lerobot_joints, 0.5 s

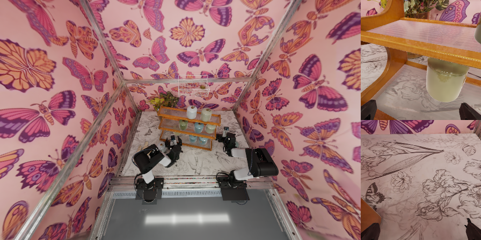R joints 1 86 21 39 6 1, 374 -311 80, 89 -7 -44, -7 -100 2, 94. L joints -50 100 22 61 -58 -13, 322 141 108, 97 16 -16, 16 -99 -2, 93. Camera -114 70 893, 63 0 -77, -1 -100 -1
{"right_j1.pos": 1.2, "right_j2.pos": 86.1, "right_j3.pos": 21.0, "right_j4.pos": 38.8, "right_j5.pos": 5.7, "right_j6.pos": 0.8, "right_grip.pos": 100, "left_j1.pos": -50.1, "left_j2.pos": 99.7, "left_j3.pos": 22.4, "left_j4.pos": 60.7, "left_j5.pos": -58.1, "left_j6.pos": -12.9, "left_grip.pos": 99}

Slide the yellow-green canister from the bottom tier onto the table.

{"right_j1.pos": 1.2, "right_j2.pos": 86.1, "right_j3.pos": 21.0, "right_j4.pos": 38.8, "right_j5.pos": 5.7, "right_j6.pos": 0.8, "right_grip.pos": 100, "left_j1.pos": -45.8, "left_j2.pos": 109.6, "left_j3.pos": 26.6, "left_j4.pos": 70.8, "left_j5.pos": -45.2, "left_j6.pos": -7.2, "left_grip.pos": 100}
